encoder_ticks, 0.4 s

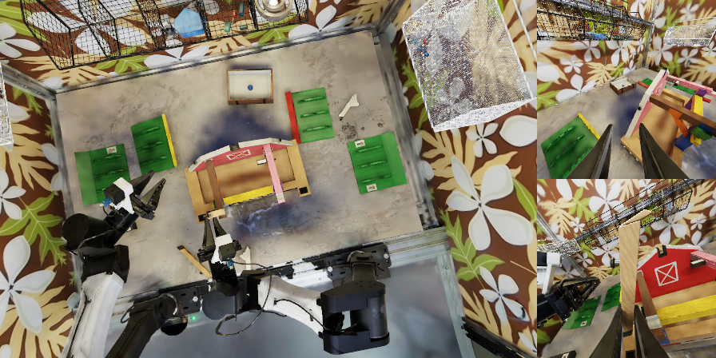R joints 80 108 57 45 77 29, 231 78 216, 100 5 -3, 4 -92 -39, 13. L joints 4 77 33 28 50 8, 360 194 208, 66 -74 -17, -74 -67 7, 34. Camera 248 -70 867, 8 -2 -100, -21 -98 0
2957,3275,2700,2565,2927,2372,13,2090,2925,2423,2372,2619,2145,34

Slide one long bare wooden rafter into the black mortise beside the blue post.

2966,3405,2758,2665,2936,2389,0,2090,2925,2423,2372,2619,2145,34
